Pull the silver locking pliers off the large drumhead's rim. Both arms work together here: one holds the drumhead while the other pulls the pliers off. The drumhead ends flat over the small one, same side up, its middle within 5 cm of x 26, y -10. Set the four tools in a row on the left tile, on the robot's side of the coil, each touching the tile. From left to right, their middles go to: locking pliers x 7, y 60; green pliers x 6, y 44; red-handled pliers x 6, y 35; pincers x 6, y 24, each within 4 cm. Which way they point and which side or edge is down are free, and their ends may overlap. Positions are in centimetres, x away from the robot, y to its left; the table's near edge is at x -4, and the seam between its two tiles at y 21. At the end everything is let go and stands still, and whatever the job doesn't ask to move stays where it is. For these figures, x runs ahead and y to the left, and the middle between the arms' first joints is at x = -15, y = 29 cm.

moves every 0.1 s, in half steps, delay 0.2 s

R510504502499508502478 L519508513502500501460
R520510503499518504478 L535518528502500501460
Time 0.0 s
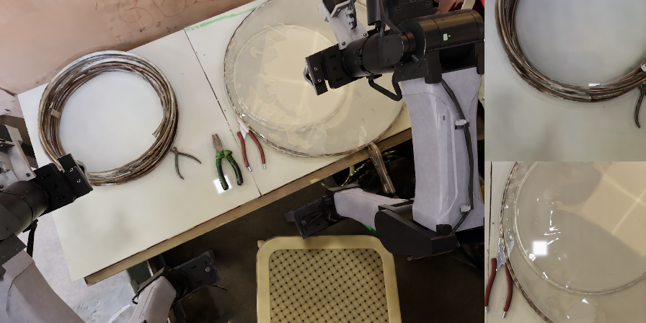C577 R540625327478589539591503542092 L415624271479587544589499545092

R530516507498526506489 L552524543506500502460
R536514507499534508500 L556518550511496506460
R534506506503534510500 L549508548514490509460
R534502506505536510500 L543506550517488511478
R536504507505538510500 L542506554518486509500
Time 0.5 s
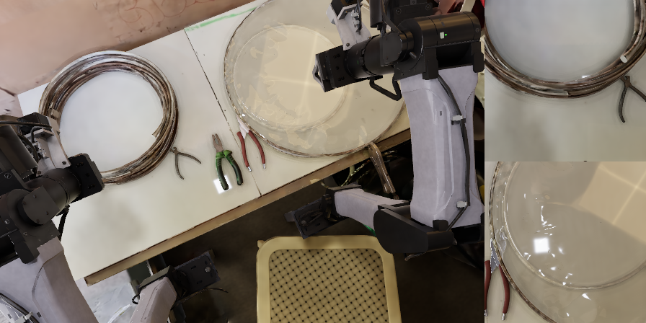C577 R545630327481591538595507530071 L427632278484589542592499539004

R535506509505538510500 L542508554518486509500
R535506509505538510500 L543506556518486509500
R537506509505540510500 L543510558519486507500
R537504509505538508500 L543512558517486506500
R538506507504540508500 L544518561515486506500
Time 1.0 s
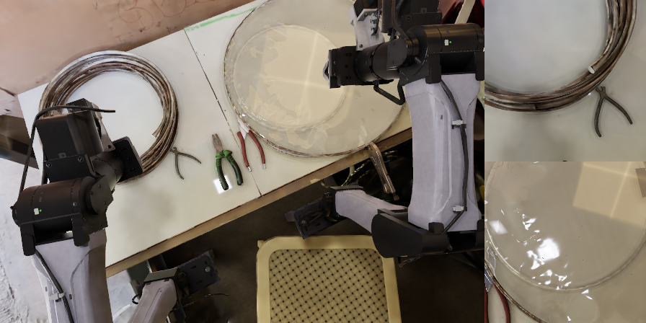C577 R552633328485590540599512508071 L439637287481587546592500538000

R538506507504540508500 L546522566515486506500
R538506507504538508500 L545522563515486506500
R540506508505540508500 L547520564515488506500
R540506508505540508500 L549518565517488506500
R538506507505538508500 L549520563515488506500
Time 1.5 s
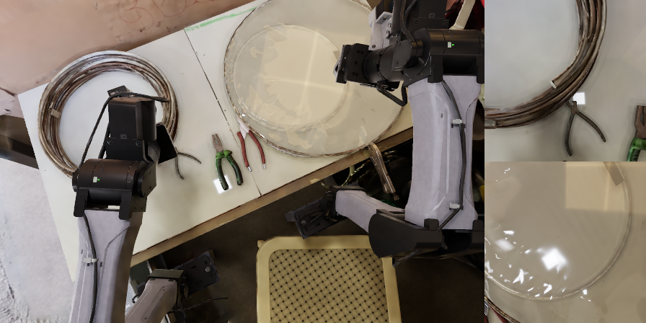C577 R559637330491591541597517483071 L452644297478584549592501539000

R538506507504538508500 L549522563516488504500
R540506508504540508500 L549524563516488504500
R538508507504540508500 L550520561516490504500
R540512508502540507500 L554520562518490504500
R540514508502540507500 L555518565518490502500
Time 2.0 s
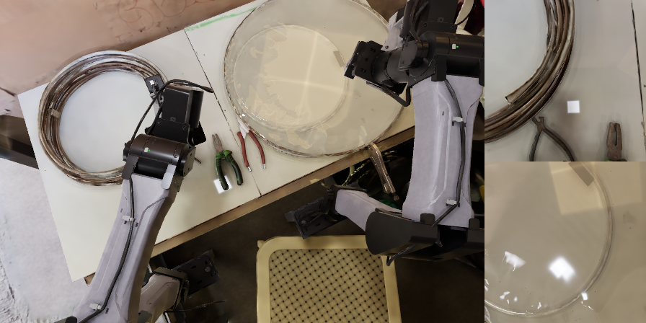C577 R566640331497591542590521462071 L464652307476583551592502540000

R540514508502540507500 L554512567518490502500
R540516506501540509500 L557508570521490501500
R538518506499540508500 L560502573523490500500
R537518505499540508500 L559502571523492500500
R535522504499540508500 L559506571522492499500
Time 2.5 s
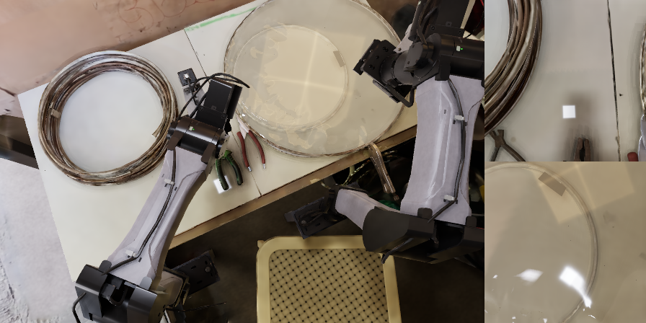C577 R573643331502591542578525443071 L476660316475581553592503540000

R535522502499540508500 L560508569521492501500
R535522502499540508500 L561510567519492501500
R534520500499540508500 L563512566519492501500
R535522498499542508500 L561514565520492499500
R534522495499540508500 L559514564520492499500
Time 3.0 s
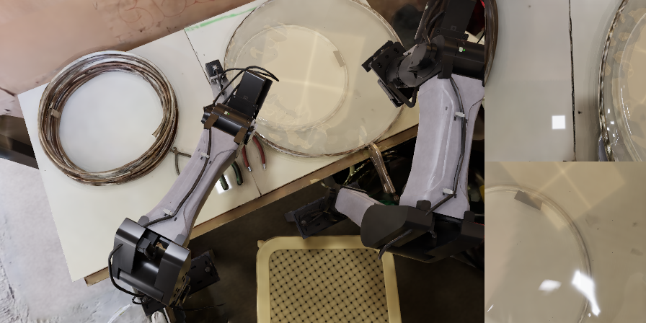C577 R578646330506591541562529427071 L488667327474579556591501540000

R532522493499540508500 L559516564519492501500
R531522492499540508500 L563516566519492501500
R529522491499540508500 L562516563517494500500
R528522487499544508500 L561520559517494500500
R531524484499546508500 L561524559516494502500
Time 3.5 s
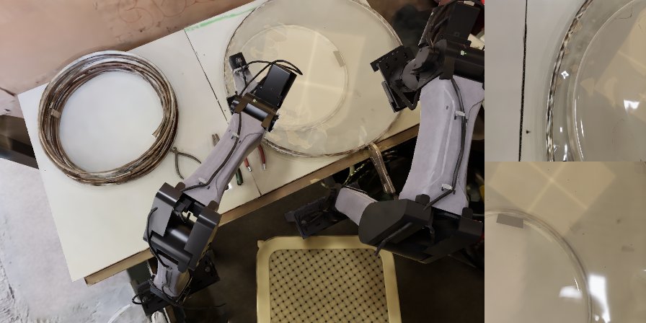C577 R582650329509592538545531416071 L499674336474576559591499541000

R527520484499540508500 L550518550515492501500
R527520480501544509500 L539522544512492502500
R526520475503548510500 L527524538510492502500
R527524467503554510500 L519532535507494505500
R526518463505556510500 L516542531504494506500
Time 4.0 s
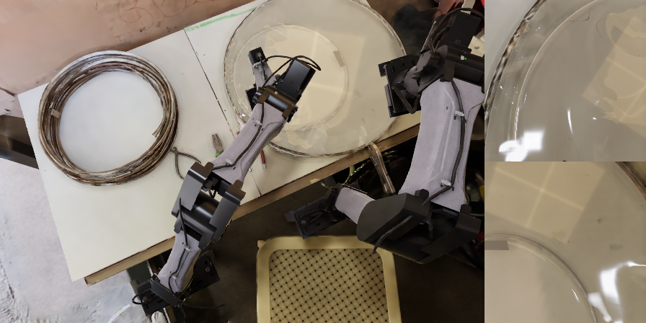C577 R586655326512593534521531407071 L509680345475574562591496541000

R523514460505558508500 L511544528504494506500
R522514457505558508500 L509540522504494506500
R521518454505558510500 L505530517504496506500
R522520453505560510500 L505518517505496504500
R520520452505558510500 L503514514505496504500
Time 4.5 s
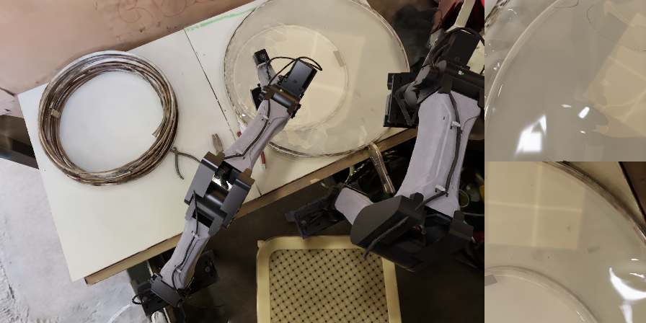C577 R589660318515594530487532406071 L511690348473575560591499542000

R517520453505558510500 L503514514505496504500
R518520451505558510500 L502520511504496506500
R515520452504558512500 L500526511502496505500
R515522452504558512500 L499526508502496505500
R513522452504556512500 L500526504500496504500
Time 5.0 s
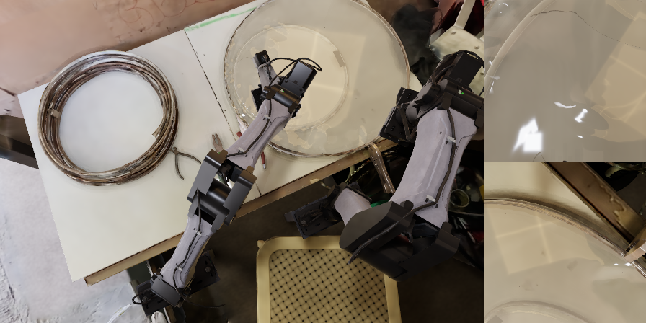C577 R592666310517595526453531417071 L511692349472575561591500542000

R511522453504554512500 L500526504500496504500
R509518459504550512500 L500526504500496504500
R505514468505540510500 L499526502500496504500
R501512475503534510500 L500526500500496504500
R498510478504528508500 L499526497
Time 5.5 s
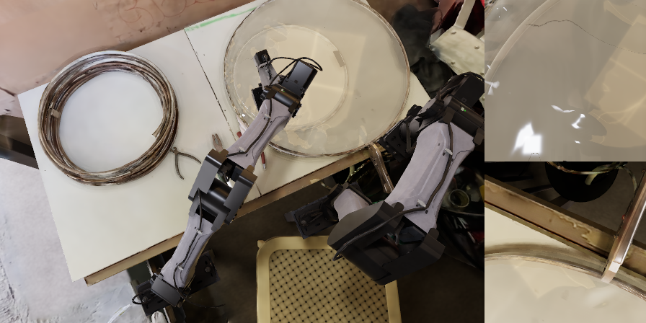C577 R596670302519596522428528437071 L512692350472574561591499542000

R497510480504526508500 L500524496
R498510478504524508500 L500524496
R495506483504518508500 L500524496494500500500
R495506483504518508500 L500522494494502500500
R493508485504518508500 L498524493491502501500
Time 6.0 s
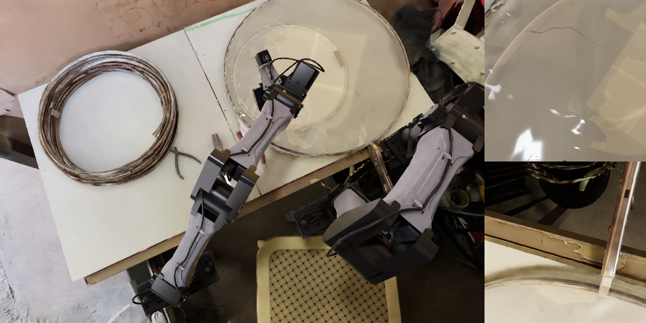C577 R597672299519596520419527448071 L512692351469571563590500544000

R493508485502516507500 L499522491491502501500
R491504490502510507500 L499522491491502501500
R492502493502506505500 L497522490491502501500
R491500495502506505500 L497522490491502501500
R491500495500504504500 L498522489491502501500
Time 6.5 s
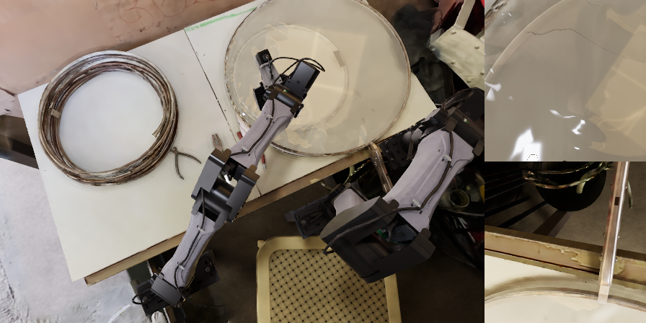C577 R597673297519596519415526454071 L512692351469571563590500544000

R489500494 L498522489491502501500
R491500495 L498522489491502501500
R491500495 L498522489491502501500
R493502495 L498522489491502501500
R495504496 L497522490491502501500
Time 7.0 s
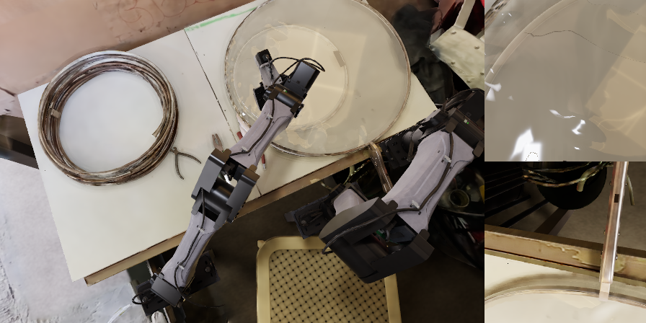C577 R597672297519596521414526456071 L512692351469571563590500544000

R496504494 L498522489491502501500
R495502496 L498522489491502501500
R497502497 L498522489491502501500
R497502497 L498522489491502501500
L498522489491502501500
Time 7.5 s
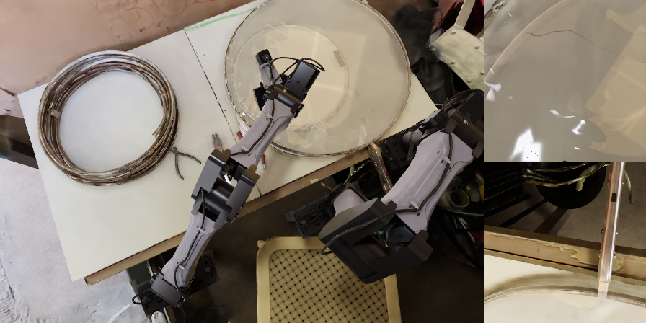C577 R597673297518596520414525456071 L512692351469571563590500544000

L498522489491502501500
L498522489491502501500
L498522489491502501500
R500518494 L498522489491502501500
R499538487501500498500 L498522489491502501500
R501554481502500494500 L498522489491502501500
R507556486506498489500 L498522489491502501500
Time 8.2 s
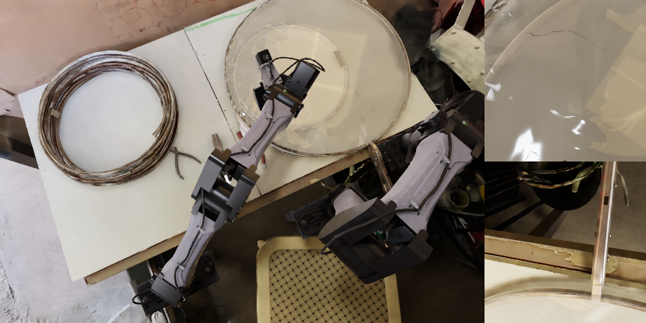C577 R595676294515597517413522456071 L512692351469571563590500544000

R515550493506496489500 L498522489491502501500
R522544499503494491500 L498522489491502501500
R523534508502494494500 L498522489491502501500
R521530512498494499500 L498522489491502501500
R519530513493494508500 L498522489491502501500
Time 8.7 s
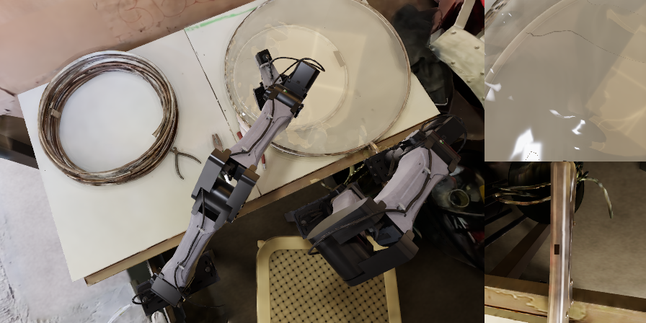C577 R593688289515598515412520458071 L512692351469571563590500544000

R516534510486494514500 L498522489491502501500
R516532510486494514500 L493538485482502502500
R519526513489494513500 L489552479475504506500
R525512520493496506500 L476574468467502509500
R527508520496496505500 L465596455459502513500
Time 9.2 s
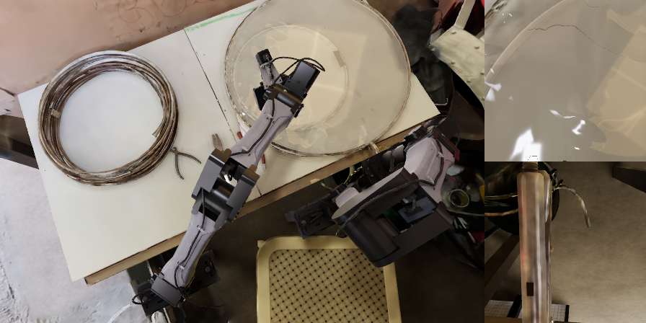C577 R591696288501600504411503455071 L512692352469571563590500544000

R523500519 L465596455462502511500
R522496516 L466594453462502510500
R520494516504496495460 L466594453462502510500
R520492516504496495460 L468594454462502510500
R520492516504496495460 L468594454462502510500
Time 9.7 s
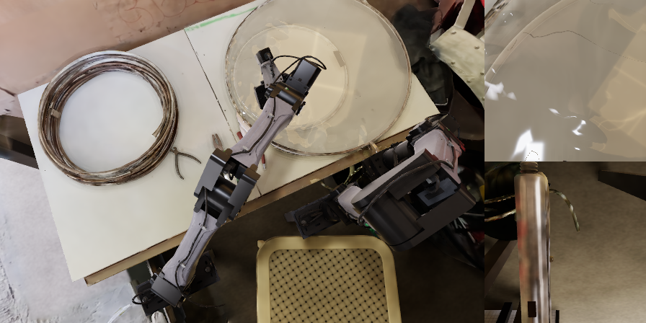C577 R593698289498600501411499455041 L512692352468571562590501545000

R512494509501496498469 L468594454462502510500
R505496504499496502479 L469594452463502508500
R499498502499496502488 L471594451463504508500
R499498502499496502488 L471594451463504508500
R500498500499496502488 L471594451462504510500
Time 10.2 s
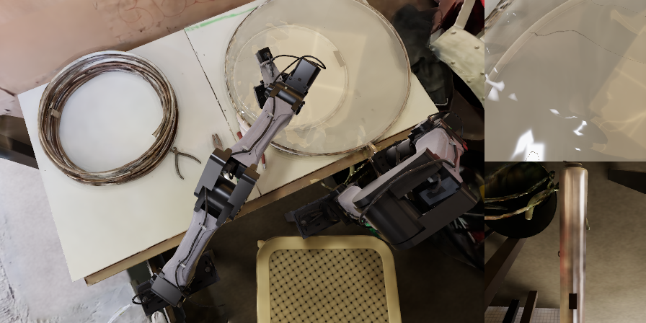C577 R595698290500600502411501455013 L512692353467571562589501545000

R503498491494496500490 L454590457464500512500
R507498481489496496490 L438586465467496514500
R511498476486498493490 L434584465467494515500
R515498469483498489490 L431582468469494516500
R520496463480500486490 L431582466469494516500
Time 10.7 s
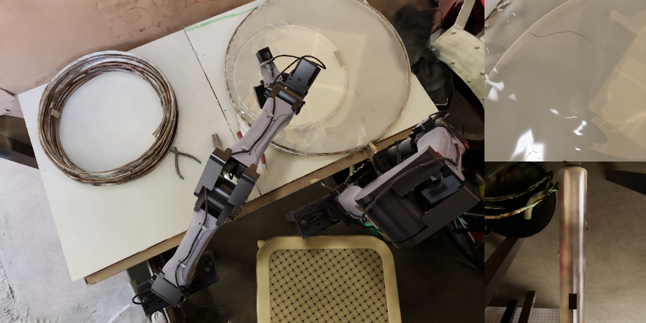C577 R595698290499600502411500454013 L512692353467571563589501545000

R527496457476500485490 L431584466469494516500
R532494448473500481490 L431584466467494515500
R539494440470502478490 L431584466467494515500
R544492433467502475490 L433584467467494515500
R550490427464504472490 L431584466467494515500
R555488420460504470490 L431584466467494515500
R561484414459506468490 L431584466467494515500
R561482422462506469490 L431584466467494515500
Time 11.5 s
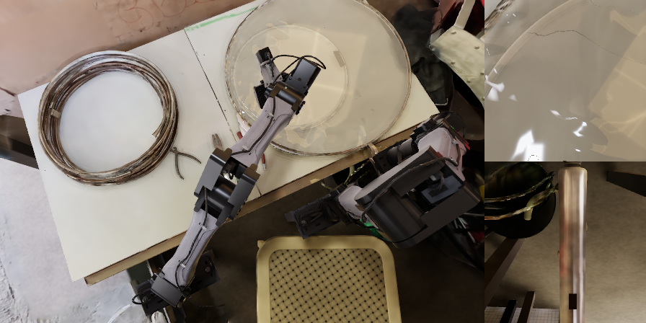C577 R598698286503600495411500454013 L512692353467571563589501545000

R546480449477504475490 L434584465467494515500
R539480463486502480490 L434584465467494515500
R537478469490504481490 L432584464467494515500
R532480478494504483490 L450568469472498513500
R527480484494502483490 L468554471476500508500
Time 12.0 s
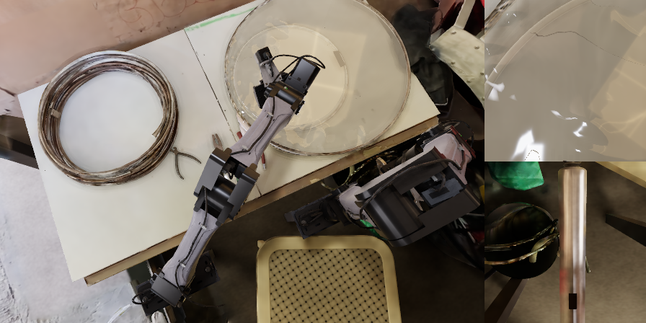C577 R603697278509598485411501455013 L511692353467571563589501545000

R524482487495504483490 L487534476482502504500
R523482489495504483490 L504512482490506498500
R523482489495506483490 L506486483493506495500
R523482489495506483490 L506460485498506493500
R521484491495506485490 L499432480501504492500
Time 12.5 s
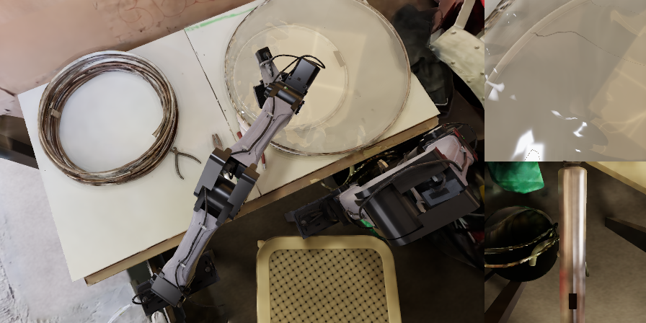C577 R603696277509598484411501454013 L511692353467571563589501545000

R515490493497504490490 L497404480504504489500
R510496495498504493490 L497382480507504488500
R505498498 L485376460504504489540
L475370442502502488540
L471370440502500488530
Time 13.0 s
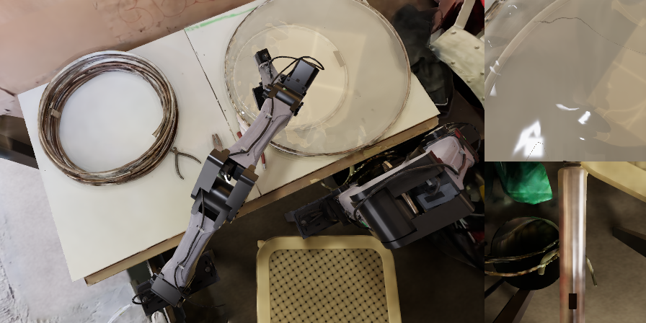C577 R606694276515597482411505455013 L511691349470574560590501543016

R501502503 L470376438502500488507
R501502503 L466390430500500489500
R501502503 L461406420495500492500
R501502503 L460408417495500490500
L460410417498502489500
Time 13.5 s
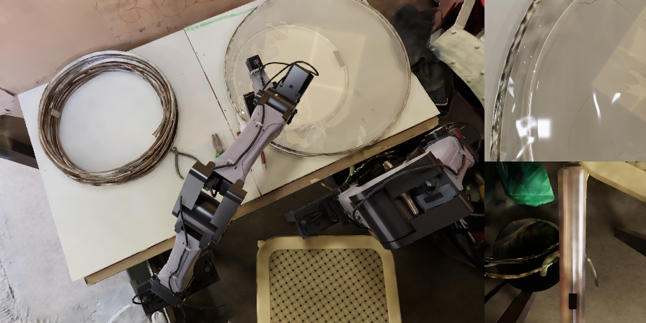C577 R606694276515597482411506455013 L504683334472580553590503543046

L462412418498502489500
L462416418501502485536
L464422419502502484536
L466430424502504482518
L469432429506504479500
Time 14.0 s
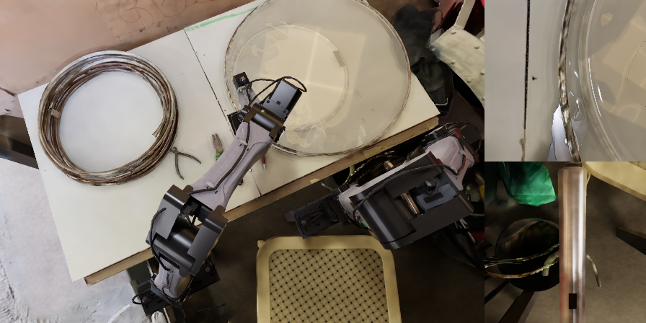C577 R606694276516597482411507456013 L497680319475585546591504542082

L471436428507506475500
L475438440511504476500
L478438445513504475500
L476440444515506471500
L477444451513504475500
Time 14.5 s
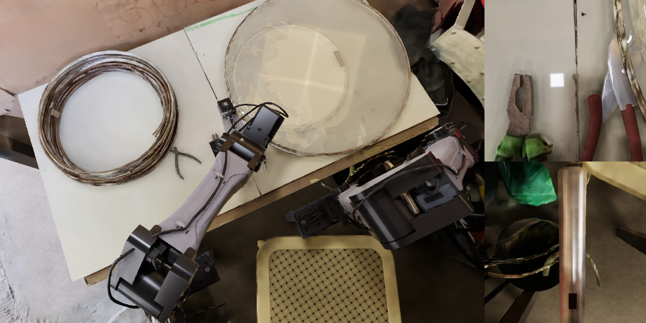C577 R606694276516597482411507456013 L492679302483590541592499540082

L476444449514506473500
L480448450516506474500
L478454449513508477500
L482452457515508478500
L488454470516508480500
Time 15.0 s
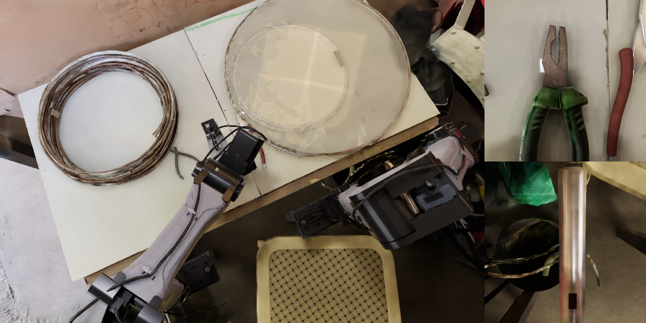C577 R606694276516597482411507456013 L486679288493592539591490539082

L488458470515508482500
L491458478514508484500
L493458485514508486500
L495458492515506488500
L495462492514506490500
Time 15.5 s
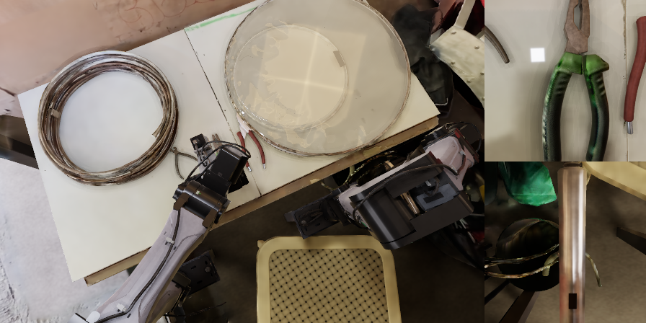C577 R606694276516597482411507456013 L483678281501592538591483538082

L491462488514506490500
L490462488514506490500
L490462488514506490500
L491464488514506492500
L492466493514506492500
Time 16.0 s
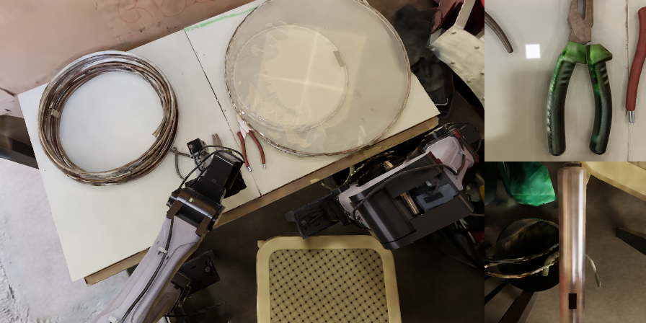C577 R606694276516597482411506456013 L483678279504592538590480538082

L493466495513506494500
L494464498513506494500
L496464500515506495500
L496464500515504495500
L496464500514504497500
